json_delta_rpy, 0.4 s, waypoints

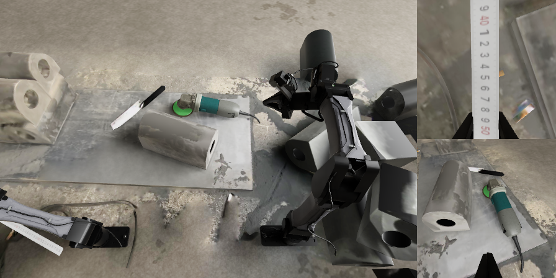R 400 -254 289, 37 78 -51, 90 -43 -1, 0. L 150 890 64, 14 31 -94, 91 -41 1, 25. Camera -107 -39 904, 51 -1 -86, -1 -100 1

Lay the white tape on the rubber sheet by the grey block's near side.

{"right": {"position": {"x": 0.0, "y": 0.0, "z": 0.1}, "rotation": {"roll": 0.0, "pitch": -0.2, "yaw": 0.0}}, "left": {"position": {"x": 0.5, "y": 1.7, "z": 8.0}, "rotation": {"roll": 1.2, "pitch": -0.1, "yaw": 0.7}, "grip": 0.00}}
